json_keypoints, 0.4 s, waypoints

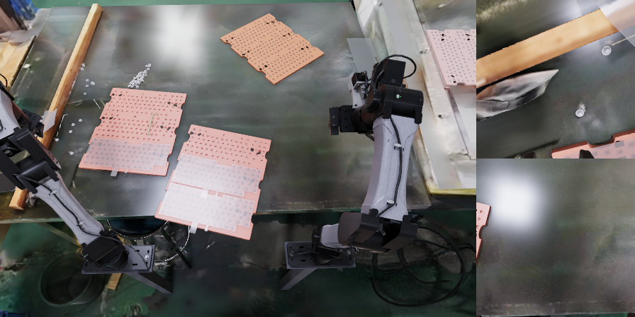R 273 -358 307, 47 -1 -88, -1 -100 0, 92. L 363 604 133, 9 12 -99, 93 -37 5, 30. Camera -194 -45 932, 51 -2 -86, -2 -100 1
{"right": {"points": [217.4, -356.6, 412.8, 274.0, -301.6, 306.5, 272.5, -413.6, 306.8]}, "left": {"points": [351.7, 590.3, 251.6, 386.1, 595.0, 134.1, 339.9, 613.3, 131.8]}}

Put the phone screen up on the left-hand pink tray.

{"right": {"points": [217.3, -356.6, 412.9, 274.0, -301.5, 306.7, 272.5, -413.5, 306.9]}, "left": {"points": [298.0, 678.9, 240.7, 321.4, 695.1, 121.5, 271.6, 693.8, 122.0]}}
